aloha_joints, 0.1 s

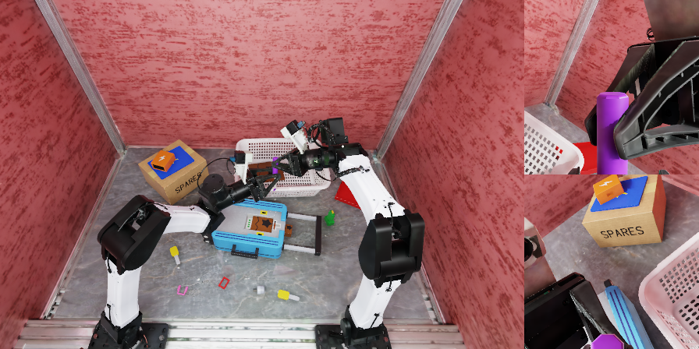R joints 9 103 95 -41 -55 -16, 414 -96 280, 25 86 -44, 81 -44 -40, 14. L joints -36 116 63 65 27 -32, 396 -84 251, 43 -89 18, -84 -32 44, 39. Camera -135 -45 882, 64 -1 -77, 1 -100 1
[-0.625, 2.024, 1.094, 1.139, 0.474, -0.566, 0.43, 0.165, 1.790, 1.651, -0.707, -0.953, -0.275, 0.16]

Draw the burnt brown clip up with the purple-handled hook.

[-0.630, 2.018, 1.096, 1.122, 0.459, -0.556, 0.04, 0.164, 1.790, 1.652, -0.711, -0.955, -0.275, 0.00]
